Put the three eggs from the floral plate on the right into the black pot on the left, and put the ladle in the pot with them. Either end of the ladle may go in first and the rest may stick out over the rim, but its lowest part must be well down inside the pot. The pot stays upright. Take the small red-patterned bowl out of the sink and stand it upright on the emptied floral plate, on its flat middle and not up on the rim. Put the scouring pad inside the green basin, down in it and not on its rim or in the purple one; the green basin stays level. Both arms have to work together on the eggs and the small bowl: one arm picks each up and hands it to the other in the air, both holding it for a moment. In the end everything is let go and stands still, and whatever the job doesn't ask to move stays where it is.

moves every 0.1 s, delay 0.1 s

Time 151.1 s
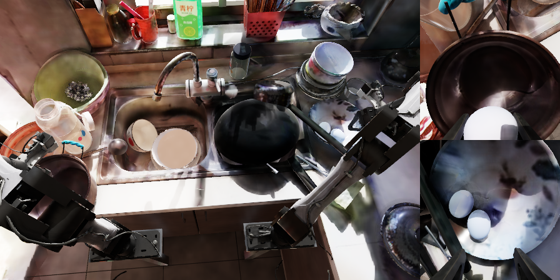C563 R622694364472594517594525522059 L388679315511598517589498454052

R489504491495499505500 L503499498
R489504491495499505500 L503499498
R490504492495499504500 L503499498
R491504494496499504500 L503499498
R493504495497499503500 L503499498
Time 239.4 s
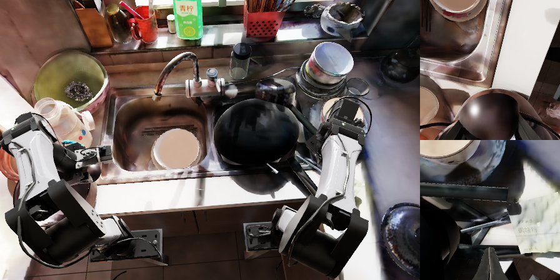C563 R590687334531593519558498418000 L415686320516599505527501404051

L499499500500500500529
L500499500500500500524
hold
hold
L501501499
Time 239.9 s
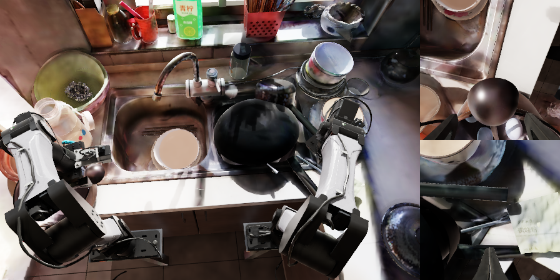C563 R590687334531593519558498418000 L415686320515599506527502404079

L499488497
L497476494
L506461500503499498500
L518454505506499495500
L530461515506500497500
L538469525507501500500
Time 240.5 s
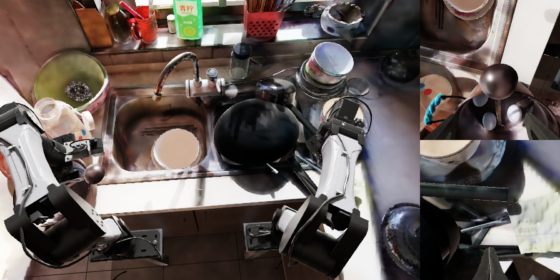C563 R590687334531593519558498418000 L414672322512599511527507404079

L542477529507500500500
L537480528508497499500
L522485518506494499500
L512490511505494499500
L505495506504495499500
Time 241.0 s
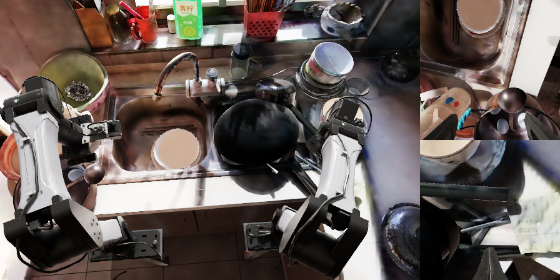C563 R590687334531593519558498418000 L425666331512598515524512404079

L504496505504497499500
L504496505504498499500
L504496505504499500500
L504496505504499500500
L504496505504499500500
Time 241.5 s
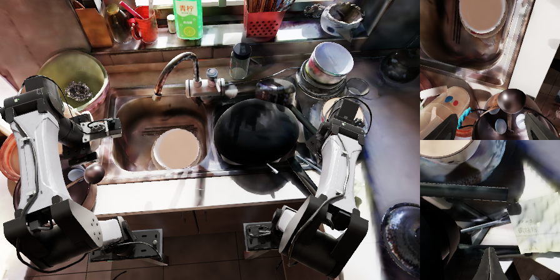C563 R590687334531593519558498418000 L425666331512598515527512404079

L504496505504499500500
L504496505504500500500
L504496505504500500500
L504496505504500500500
L504496505504500500500
R505511511503498502500 L504496505504500500500
R509523522506496503500 L504496505504500500500
R512535524505496503500 L504496505504500500500
R513543522503496504500 L502497505504500500500
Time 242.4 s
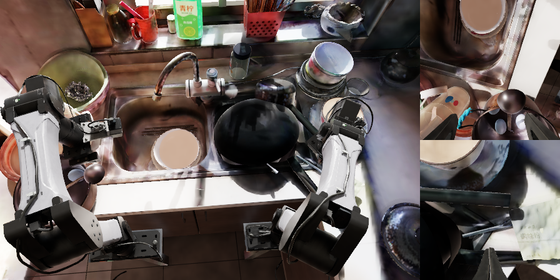C563 R592691338530593522559500419000 L426665331511598516526513404079

R514541521503497503500 L501499505
R515539521504498501500 L500500505
R513531519505498501500 L500500505
R511524517504498501500 L500500505
R514509520505498500500 L500500505
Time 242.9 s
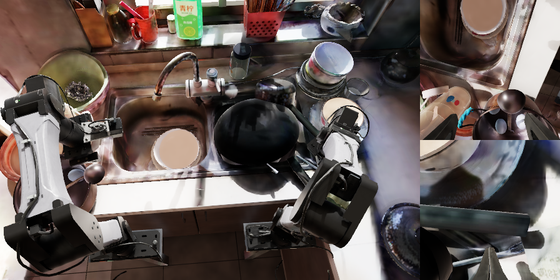C563 R597704342529593522560501420000 L426665331511598517526513404079

R517501523506498499500 L500500505
R517498521505498500500 L500500505
R518496521505499500500 L501501504
R517498520504498500500 L501501502
R516500518503498500500 L502501501
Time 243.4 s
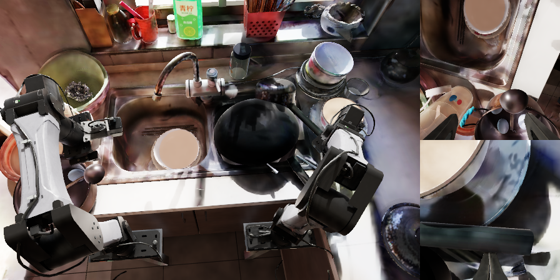C563 R603705346530592525560502420000 L426664332511598519526515405079

R515501517503498501500 L502501501
R515501517503499501500 L502502501
R511500515504499501500 L502502501
R507500513504499501500 L502502501
R500504500499500501500 L502502501
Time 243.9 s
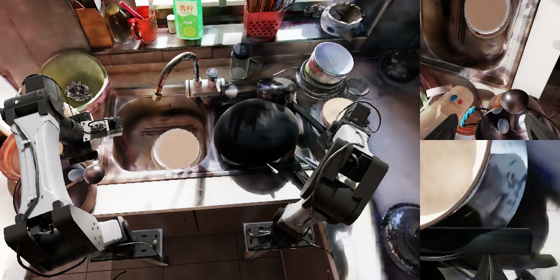C563 R606705349531592525560501420000 L426664332510598519527516405079

R494507489494502501500 L502502500
R494507490495502502500 L502502500
R495507490495502502500 L502502500
R495507491496502502500 L502502500
R496507492496502502500 L502502500
R496506492497502502500 L502502500
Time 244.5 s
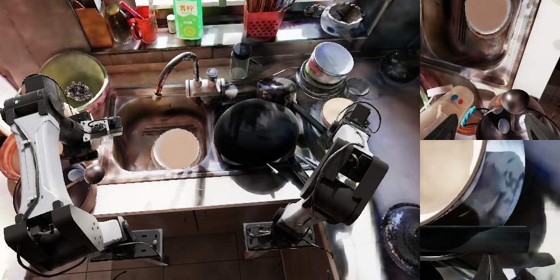C563 R606705348531592523559500420000 L426664332510598519527516405079

R496506492497502502500 L502502499
R496506493497502502500 L501502499
R496506493497501502500
R496506492497502502500
R496506493497502502500
R495506493497501502500
R495506493497502502500
R496506492497502502500
R496506492497502502500
R490499489497502502500
R484492486497501502500
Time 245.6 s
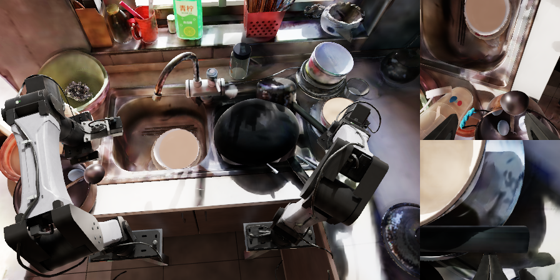C563 R606705347531592523559500420000 L426665332511598519527515405079

R480482484497502502514
R478476485497501502508
R478466485496500502521
R480455486497499502515
R481442490499493499540
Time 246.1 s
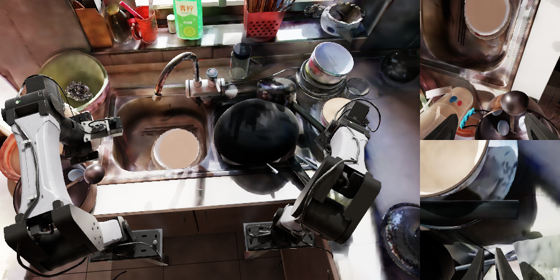C563 R600694344531592523561500421024 L426665332511598519527515405079

R480437491501487497537
R479448491500484497540
R480460493498483498523
R483480496497487501511
R487493498497490502500
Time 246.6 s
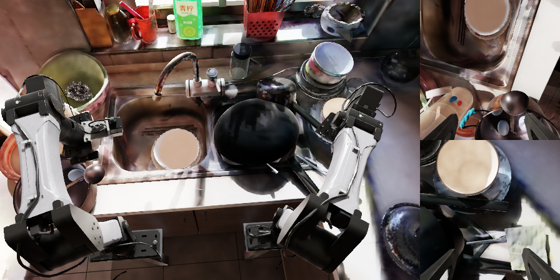C563 R597672342535588532571498429080 L426665332511598519527515405079

R489499499498494503500
R491499501499495503500
R492498503500496503500
R493497503501497503500
R493497504501497503500
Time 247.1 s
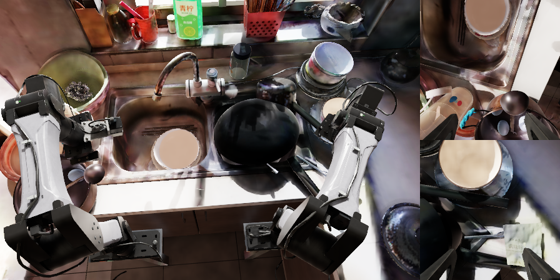C563 R596673341533589530573496432080 L426665332511598519527515405079

R493497504501497503500
R493497504501497502500
R494496504502497502500
R494496504501498502500
R494496504502498502500
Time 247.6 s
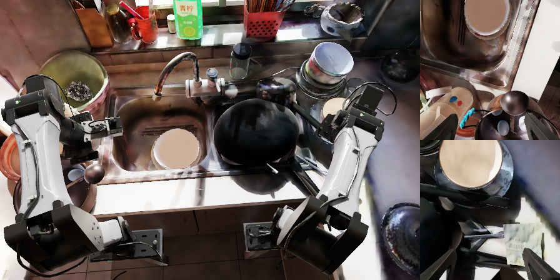C563 R596673341533589530573496432080 L426665332511598519527515405079

R494496504502498502500
R494496504502498503500
R494497504502498503500
R494497504502498502500
R494496504501498502500
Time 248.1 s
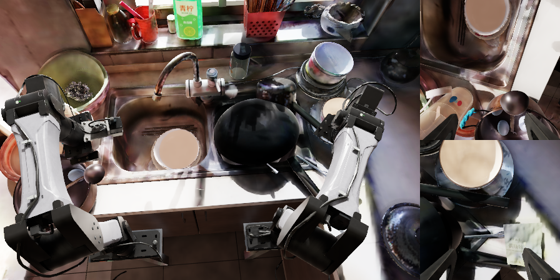C563 R596673341533589530573496432080 L426665332511598519527515405079

R494497504501498502500
R494496504502498502500
R494497504502498503500
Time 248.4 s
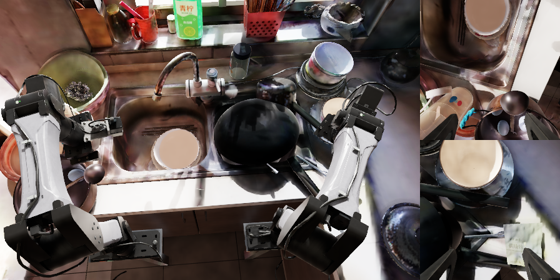C563 R596673341533589530573496432080 L426665332511598519527515405079

R494497504502498503500
R494497504501498502500
R494497504501498502500
done
